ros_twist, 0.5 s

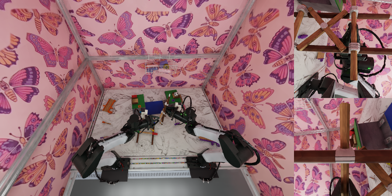R 327 -63 214, 61 79 -5, -12 2 -99, 11. L 235 0 216, 34 -94 -9, 14 -5 99, 33. Camera -121 73 886, 64 0 -77, -2 -100 -1

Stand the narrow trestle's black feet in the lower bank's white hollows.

right_twist: {linear: {x: 0.002, y: -0.003, z: -0.001}, angular: {x: 0.00, y: 0.00, z: -0.01}}
right_gripper: {position: 0.000}
left_twist: {linear: {x: 0.008, y: -0.017, z: -0.001}, angular: {x: 0.00, y: 0.01, z: 0.02}}
left_gripper: {position: 0.034}
